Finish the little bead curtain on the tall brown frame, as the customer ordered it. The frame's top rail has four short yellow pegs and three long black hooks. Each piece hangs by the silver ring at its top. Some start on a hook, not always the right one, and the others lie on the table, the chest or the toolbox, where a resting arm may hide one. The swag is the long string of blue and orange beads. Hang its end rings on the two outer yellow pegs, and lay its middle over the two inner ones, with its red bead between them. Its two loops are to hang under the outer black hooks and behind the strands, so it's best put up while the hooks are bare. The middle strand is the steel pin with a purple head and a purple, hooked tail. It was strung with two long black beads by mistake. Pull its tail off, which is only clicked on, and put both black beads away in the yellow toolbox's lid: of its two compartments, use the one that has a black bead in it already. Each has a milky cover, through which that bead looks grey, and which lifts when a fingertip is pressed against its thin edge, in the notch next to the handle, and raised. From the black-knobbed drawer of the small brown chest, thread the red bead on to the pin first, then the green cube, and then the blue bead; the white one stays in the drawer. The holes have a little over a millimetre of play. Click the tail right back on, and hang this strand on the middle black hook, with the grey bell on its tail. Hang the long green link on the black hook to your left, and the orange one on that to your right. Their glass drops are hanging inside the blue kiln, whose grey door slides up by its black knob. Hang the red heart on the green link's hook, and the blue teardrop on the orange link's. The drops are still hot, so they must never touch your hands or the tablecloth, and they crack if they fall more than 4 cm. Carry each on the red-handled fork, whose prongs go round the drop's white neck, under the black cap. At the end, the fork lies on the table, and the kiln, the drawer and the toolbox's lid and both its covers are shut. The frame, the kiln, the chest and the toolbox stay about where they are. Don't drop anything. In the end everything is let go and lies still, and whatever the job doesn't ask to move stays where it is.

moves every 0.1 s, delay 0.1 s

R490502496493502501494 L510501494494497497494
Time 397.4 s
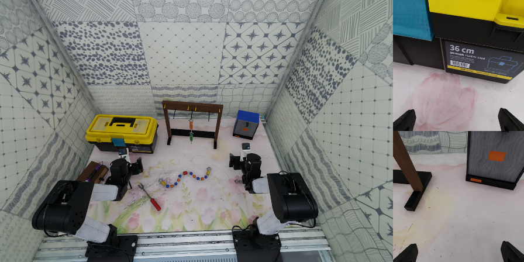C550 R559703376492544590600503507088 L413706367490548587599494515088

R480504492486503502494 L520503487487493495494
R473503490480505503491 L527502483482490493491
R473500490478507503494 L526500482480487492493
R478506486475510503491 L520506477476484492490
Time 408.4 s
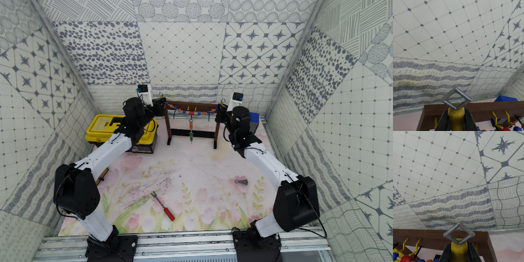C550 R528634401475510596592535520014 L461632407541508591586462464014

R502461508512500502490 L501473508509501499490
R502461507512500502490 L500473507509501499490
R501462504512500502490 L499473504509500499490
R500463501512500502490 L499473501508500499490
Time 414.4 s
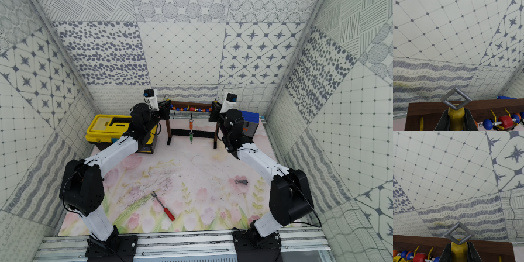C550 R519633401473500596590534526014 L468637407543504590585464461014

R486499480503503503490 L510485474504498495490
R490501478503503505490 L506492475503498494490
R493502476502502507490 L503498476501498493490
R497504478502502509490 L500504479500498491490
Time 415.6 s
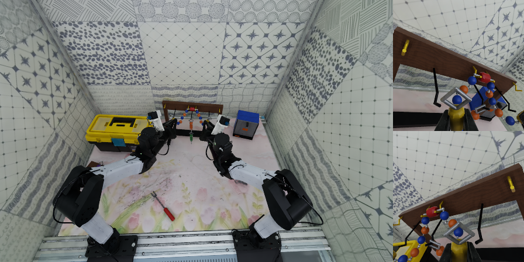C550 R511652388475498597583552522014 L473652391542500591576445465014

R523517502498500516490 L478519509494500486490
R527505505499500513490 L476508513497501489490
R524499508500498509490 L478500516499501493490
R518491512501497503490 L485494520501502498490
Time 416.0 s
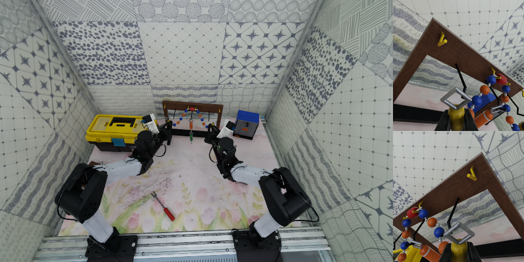C550 R519657390479498598576562518014 L466657393540499592570436469014

R513487515501497498490 L491489523501502503490
R506481520502497495490 L498482527503502506490
R501477525502497492490 L503480528504502508490
R499486519500497492490 L503490520502502508490
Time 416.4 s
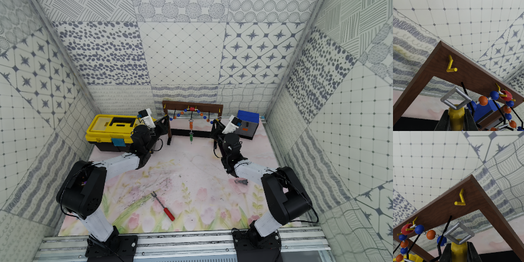C550 R524653395479495598576562520014 L463652399540497592570437467014

R499498511498497494490 L501502512499502507490
R499507505497497495490 L499508507498502505490
R500507504497498497490 L499507506498501504490
R500505504497498497490 L498505506499501503490
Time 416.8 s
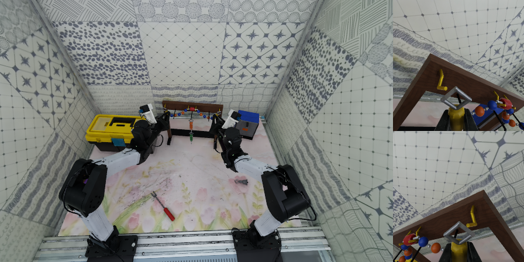C550 R523650398477494597578558522014 L464650402541497591572440466014

R501504503498499498490 L498504506
R501501503 L498502505
R500499502 L499500503
hold
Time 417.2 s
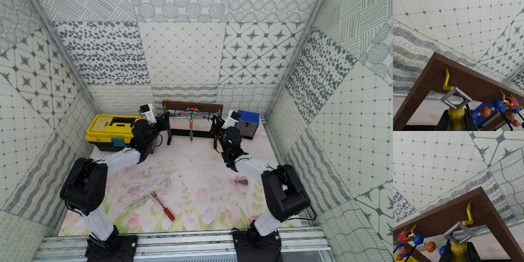C550 R523651399476497597579557521014 L464652403541499591574442466014

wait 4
R502499498 L498498499
R503498497 L496497498
R504498499 L497497500
R504498501 L498497502
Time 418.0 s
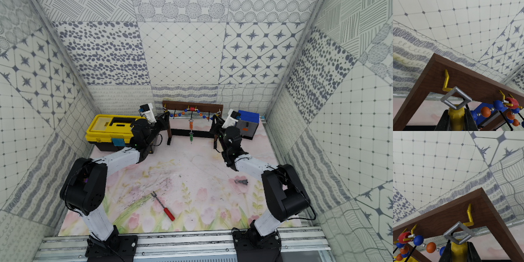C550 R523651399476497597579557521014 L463651403542499591574442466014

R503498504 L499497504
R502498506 L500497507
R500500508 L501501508
R500503507 L501505508
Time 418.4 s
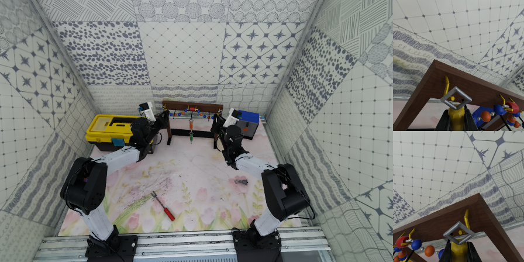C550 R525650400476496597579557521014 L463650405542498591574442465014

R500506506 L501507507
R500506505 L501506506
R500503504 L501504504
R499501503 L502503502
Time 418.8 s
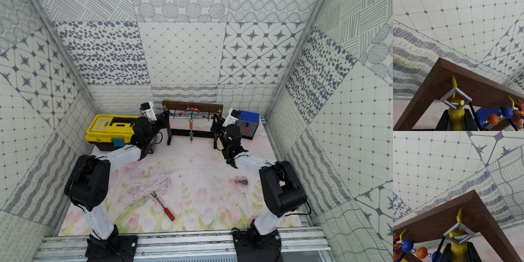C550 R524653402476499597580557520014 L463653407542500591574442466014

R498501502 L503502501
R498501501 L503500500
L503499500
L502499499
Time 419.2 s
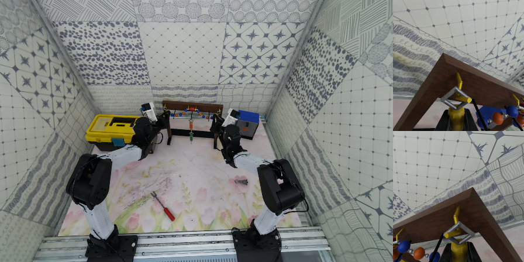C550 R524654403476498597580557521014 L463654408542500591574442466014

L502499499
L503499499
L502499499
L502499499
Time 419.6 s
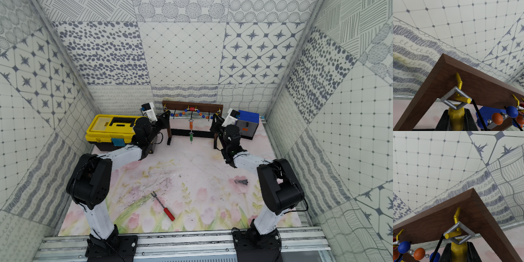C550 R524654403476497597579557521014 L463654408542500591574442466014

hold
hold
hold
hold
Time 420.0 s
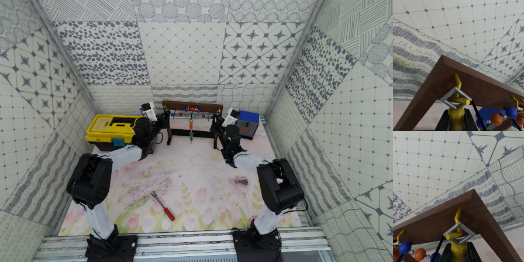C550 R524654404476497597579557522014 L463654408542499591574442465014

R500502499
R500502499
R500502499
R501502499499500500514 L500502500499500500514
R500502499499500500508 L500502500499500500508
R500502499499500500506 L500502500499500500506
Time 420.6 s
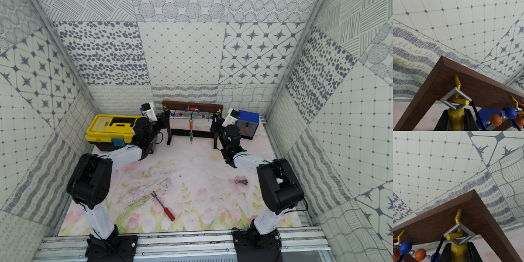C550 R524654403476496597579557522020 L463654408542498591574442465020

hold
hold
hold
hold
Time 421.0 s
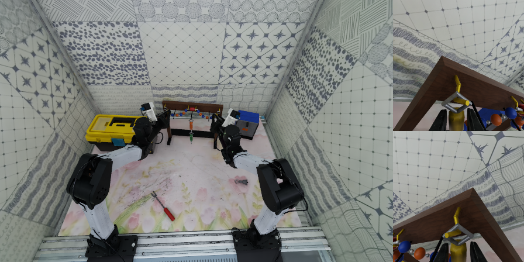C550 R524654403476497597579557522022 L463654408541498591574442465022

R503501485500500500505 L492502487
R506502470499500500505 L485503474
R506498472 L486500475
R506485468504500502500 L485484470503500498500
R505484466504500502500 L482474468506500497500
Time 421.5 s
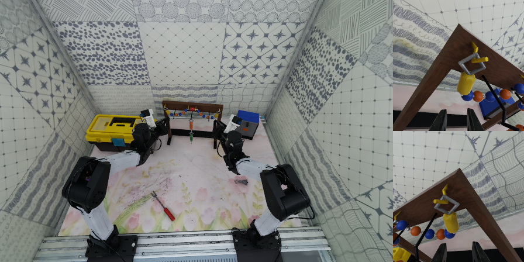C550 R527658396476501597580557520026 L462661402542505591575441469022

R504491471503500501500 L484477472506500498500
R498495476503502499500 L482480477504500499500
R492501480503504496500 L481484480501501501500
R483514486502507491500 L477492486496502504500
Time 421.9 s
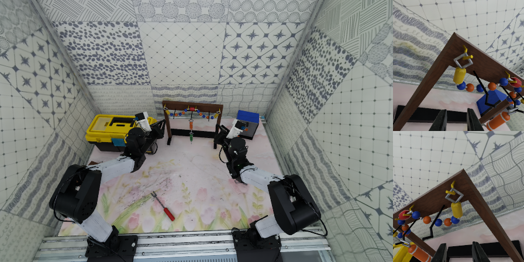C550 R527658387476500597580557520026 L457658394541503591574441469022

R478517494503509487500 L477495493491504506500
R480514502504511487500 L481499499490504508500
R480521506503513485505 L484502502487506509500
R479518508504514484505 L485501502487506510500
